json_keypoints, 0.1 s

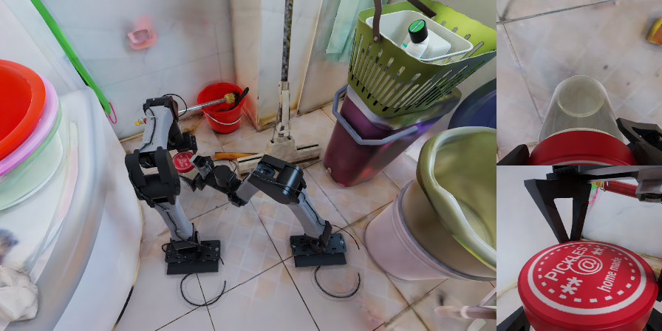R 292 245 138, 52 85 -1, 85 -52 0, 92. L 329 267 173, -1 0 -100, 24 -97 0, 88. Camera -180 21 862, 54 -1 -84, -5 -100 -2
{"right": {"points": [228.9, 142.8, 139.3, 244.2, 274.4, 138.1, 339.5, 215.6, 138.4]}, "left": {"points": [330.3, 266.9, 293.3, 341.4, 214.3, 173.2, 315.9, 318.8, 173.3]}}

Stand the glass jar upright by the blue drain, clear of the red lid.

{"right": {"points": [233.1, 150.5, 132.1, 249.7, 281.7, 125.0, 344.4, 221.9, 124.8]}, "left": {"points": [330.3, 266.9, 293.3, 339.6, 221.7, 173.2, 317.7, 311.5, 173.3]}}
